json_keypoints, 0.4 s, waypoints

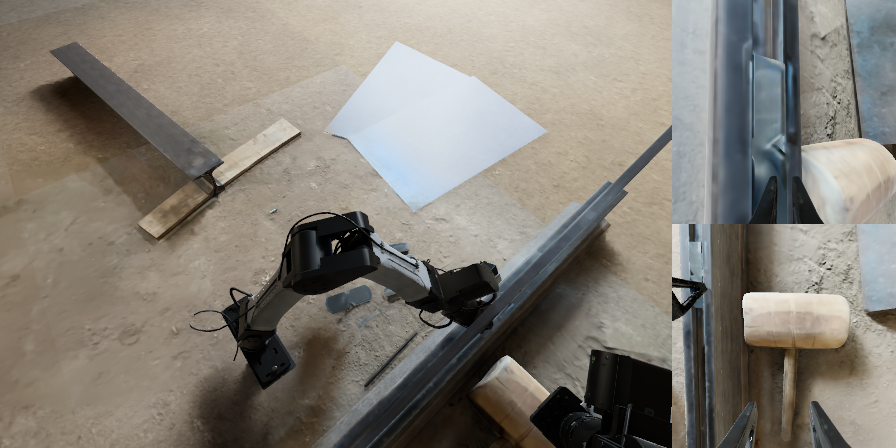R 307 -149 324, 39 0 -92, 6 -100 2, 39. L 437 19 136, 51 -51 -69, 3 -79 61, 13. Camera 12 16 902, 34 46 -82, 81 -59 0
{"right": {"points": [260.6, -149.2, 434.7, 305.3, -119.3, 323.4, 308.5, -178.4, 324.6]}, "left": {"points": [375.5, 80.3, 219.1, 437.4, 6.1, 146.1, 436.4, 31.9, 126.3]}}

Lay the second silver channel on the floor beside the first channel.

{"right": {"points": [260.5, -149.1, 434.6, 305.2, -118.8, 323.3, 308.6, -178.9, 324.6]}, "left": {"points": [372.9, 82.1, 214.6, 434.7, 12.9, 137.9, 434.1, 28.7, 125.7]}}
